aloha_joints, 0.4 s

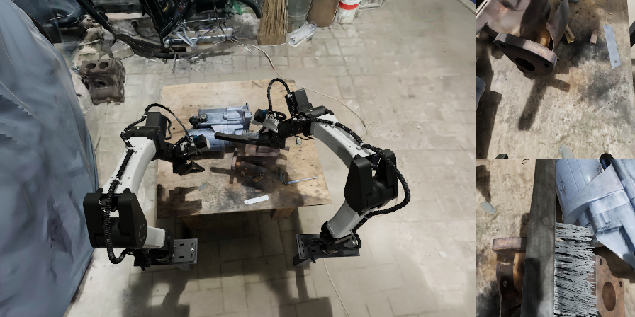R joints 18 97 76 -42 -42 -50, 342 -57 167, 13 74 -67, 98 -20 -3, 39. L joints -3 82 64 -63 44 76, 259 151 162, 8 -70 -71, -99 -13 2, 57. Camera -142 49 900, 48 -3 -87, -4 -100 1
[-0.046, 1.435, 1.112, -1.096, 0.768, 1.324, 0.61, 0.306, 1.688, 1.327, -0.736, -0.725, -0.877, 0.41]

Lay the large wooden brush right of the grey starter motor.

[-0.356, 1.358, 0.964, -0.811, 0.618, 0.957, 0.48, 0.198, 1.582, 1.278, -0.462, -0.628, -0.570, 0.00]
